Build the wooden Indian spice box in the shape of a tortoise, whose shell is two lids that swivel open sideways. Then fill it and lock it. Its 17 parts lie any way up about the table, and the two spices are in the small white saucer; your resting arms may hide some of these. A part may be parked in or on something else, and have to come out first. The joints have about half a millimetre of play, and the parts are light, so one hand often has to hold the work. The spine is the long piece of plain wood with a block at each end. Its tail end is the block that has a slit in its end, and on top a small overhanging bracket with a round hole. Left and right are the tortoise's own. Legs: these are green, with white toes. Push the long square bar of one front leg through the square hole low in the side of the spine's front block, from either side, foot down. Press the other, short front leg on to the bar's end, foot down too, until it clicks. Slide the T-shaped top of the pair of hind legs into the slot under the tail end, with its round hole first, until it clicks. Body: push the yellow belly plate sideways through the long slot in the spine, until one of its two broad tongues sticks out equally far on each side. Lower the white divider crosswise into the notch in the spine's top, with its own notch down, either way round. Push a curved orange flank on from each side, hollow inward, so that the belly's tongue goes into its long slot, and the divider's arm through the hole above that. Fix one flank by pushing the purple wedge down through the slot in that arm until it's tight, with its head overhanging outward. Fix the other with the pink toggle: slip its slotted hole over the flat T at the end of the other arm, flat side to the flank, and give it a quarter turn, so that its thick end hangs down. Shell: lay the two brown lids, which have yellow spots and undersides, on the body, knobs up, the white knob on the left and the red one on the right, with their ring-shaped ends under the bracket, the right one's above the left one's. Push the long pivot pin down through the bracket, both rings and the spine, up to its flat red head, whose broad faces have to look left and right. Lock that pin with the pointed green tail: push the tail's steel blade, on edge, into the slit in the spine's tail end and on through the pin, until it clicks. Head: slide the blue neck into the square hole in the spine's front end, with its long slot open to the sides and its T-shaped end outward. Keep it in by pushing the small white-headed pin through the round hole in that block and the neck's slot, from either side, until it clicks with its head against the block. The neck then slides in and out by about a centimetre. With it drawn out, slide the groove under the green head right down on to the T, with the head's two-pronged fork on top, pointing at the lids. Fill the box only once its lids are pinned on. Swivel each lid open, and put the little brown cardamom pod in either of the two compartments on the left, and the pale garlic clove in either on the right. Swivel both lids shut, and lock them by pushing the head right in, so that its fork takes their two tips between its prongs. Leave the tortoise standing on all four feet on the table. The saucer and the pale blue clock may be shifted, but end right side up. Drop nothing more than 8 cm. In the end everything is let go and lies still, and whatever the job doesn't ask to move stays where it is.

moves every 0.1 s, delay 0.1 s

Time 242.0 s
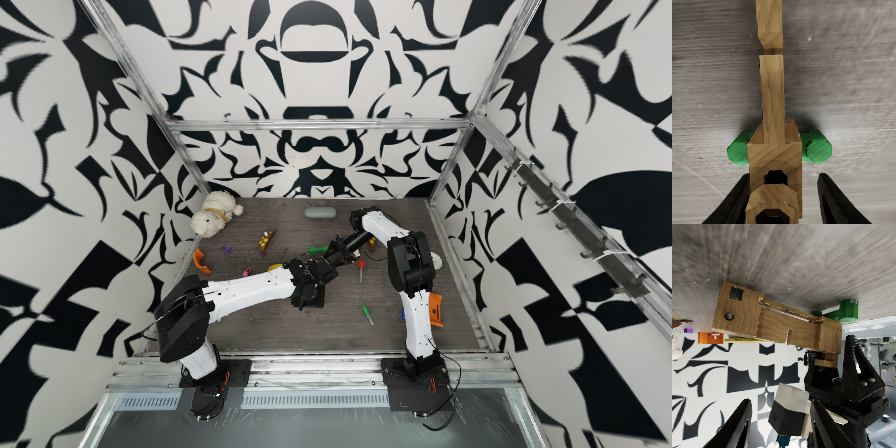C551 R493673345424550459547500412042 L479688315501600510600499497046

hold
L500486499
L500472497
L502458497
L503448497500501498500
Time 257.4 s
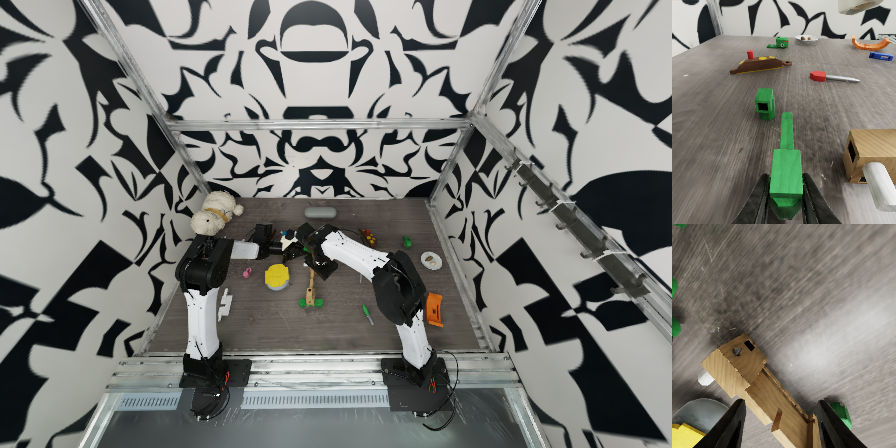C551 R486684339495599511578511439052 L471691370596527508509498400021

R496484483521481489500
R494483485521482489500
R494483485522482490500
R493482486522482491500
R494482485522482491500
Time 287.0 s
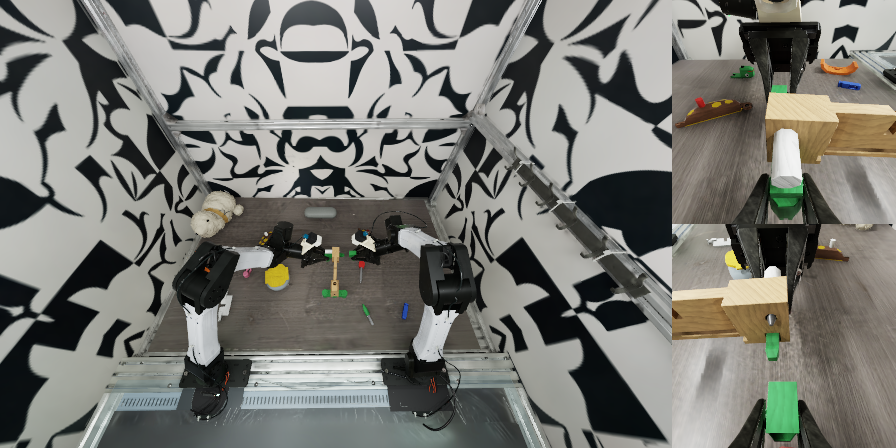C551 R517679356415553503504501600021 L494677355597526498498499400021

R493498494501500505490
R492498493501500505490
R494497495501500505490
R495496498501500505490
R497496501501500505490
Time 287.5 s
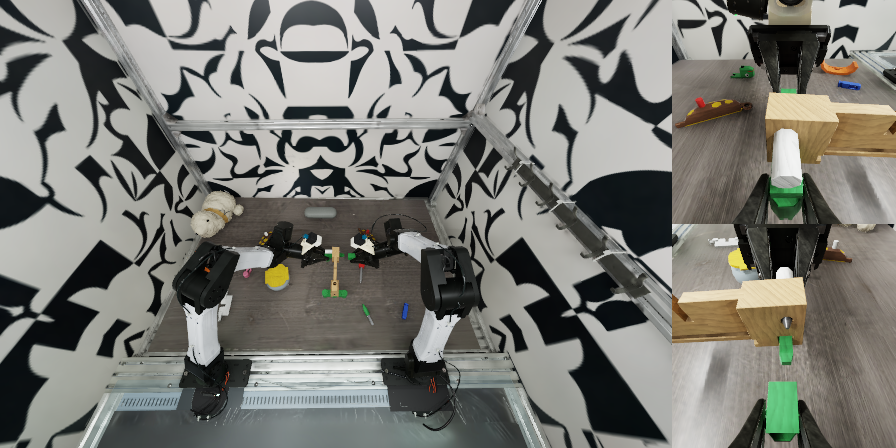C551 R516680354415553504505500600021 L494677355597526498498499400021

R497497500500500505490
R497497499500500505490
R497497499500499505490
R498497499500499504490
R498497501501499503490
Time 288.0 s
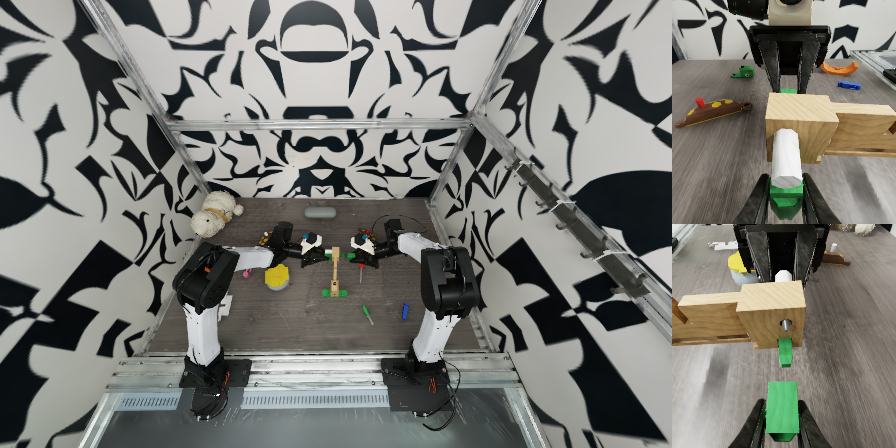C551 R515679354414551504505500600021 L494677355597526498498499400021

R499498501
hold
hold
hold
hold
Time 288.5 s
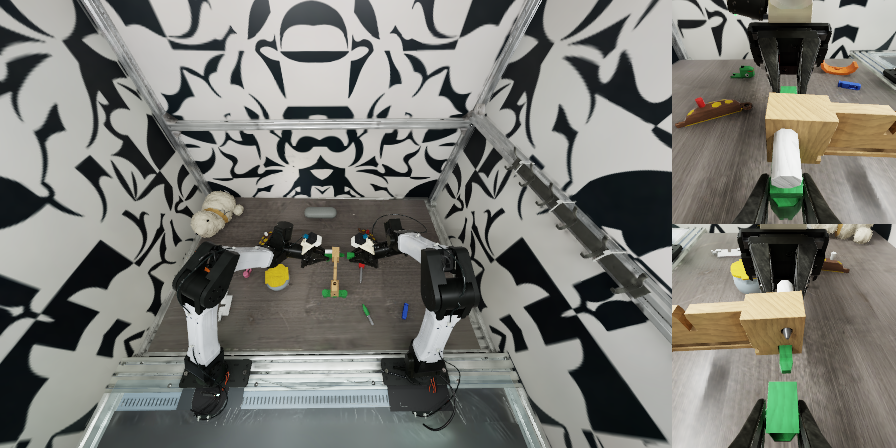C551 R515678354413549504504500600021 L494677355597526498498499400021

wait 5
R499501501
R497501502499500498490
R496502503
R495501503499499497490
R496503503499499497490
R498504502498500497490
R500507501498501497490
R500508500497501497490
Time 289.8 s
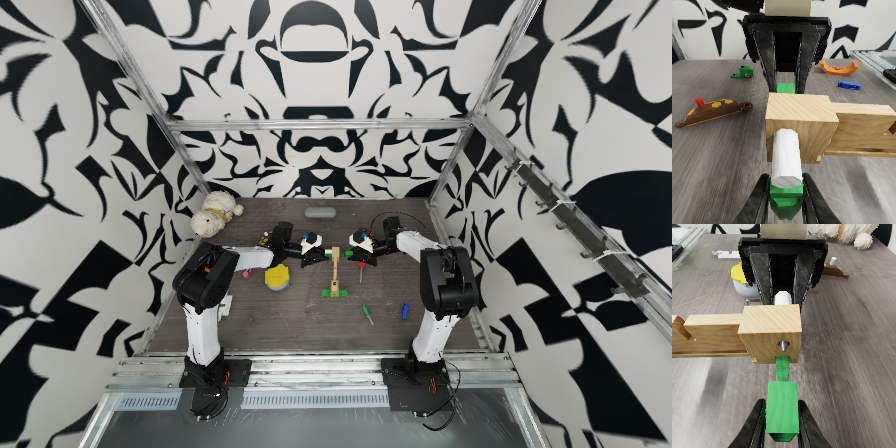C551 R513676355413549503503498600021 L494677355597526498498499400021

R500508500497501497490
R500508500497500497490
R500507500498500498490
R501505501
R501502500
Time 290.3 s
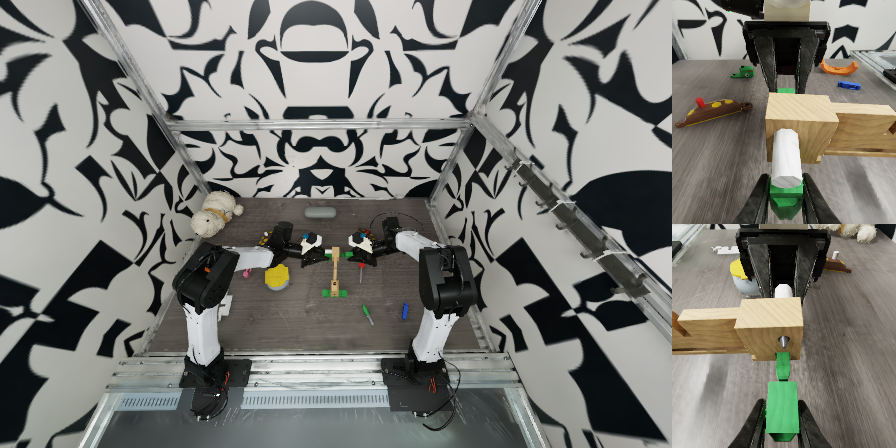C551 R513678355414551502503500600021 L494677355597526498498499400021

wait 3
R499500501
R497500501
R496500501
R495499501
R495499502
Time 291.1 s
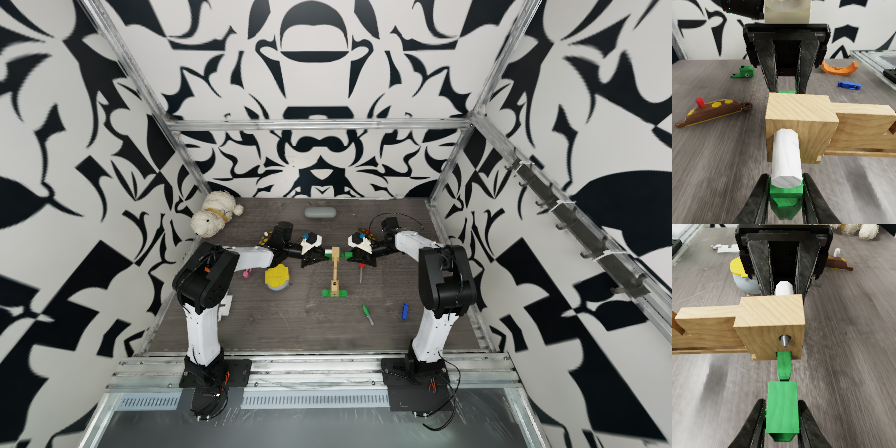C551 R513679355414551502502500600021 L494677355597526498498499400021

R495499502
R495499502
R495500502
R497500502
R498500501
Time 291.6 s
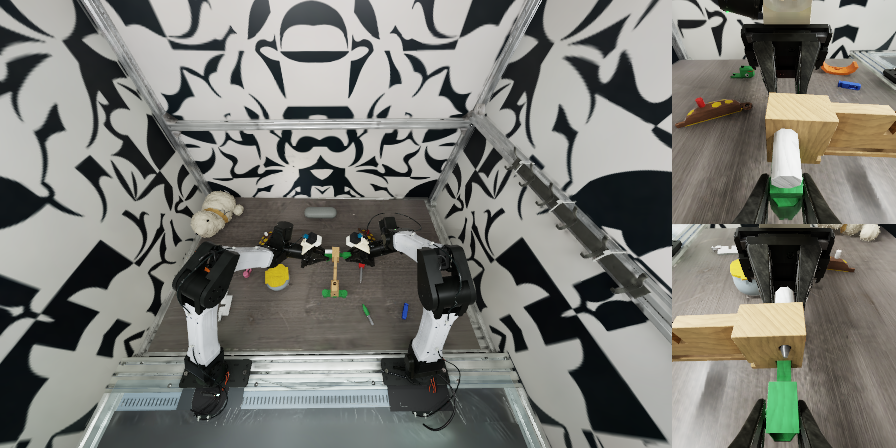C551 R511679355414551502502500600021 L494677355597526498498499400021

hold
hold
R496500501501500500490
R492500501
R490500500
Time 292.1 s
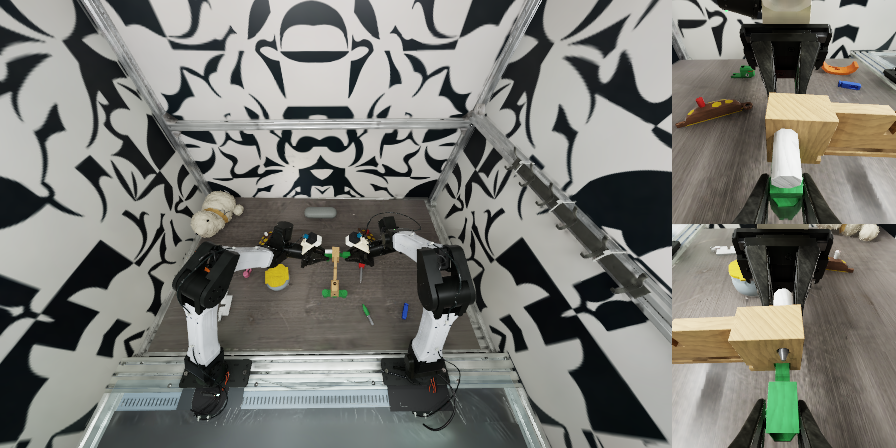C551 R510679355414551502502500600021 L494677355597526498498499400021

R490500500
R493500500
R492500500
R491500499
R492500499
